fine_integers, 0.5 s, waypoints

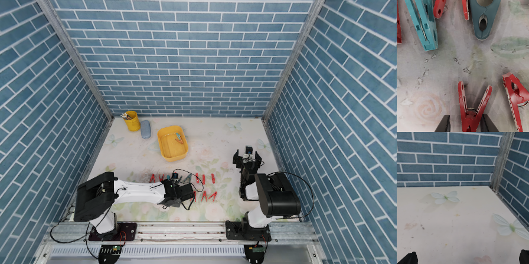R 359 -341 128, 97 -22 -13, -20 -97 11, 92. L 149 63 24, 33 12 -94, -12 -98 -17, 29. Camera -127 -67 879, 64 -1 -77, 0 -100 1
35887,-34136,12828,22102,-1184,19104,9220,14950,6327,2356,-29459,2247,-4856,2912

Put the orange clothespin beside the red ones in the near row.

35877,-34157,12832,22102,-1187,19104,9220,14978,6254,4065,-29544,2238,-4888,3001
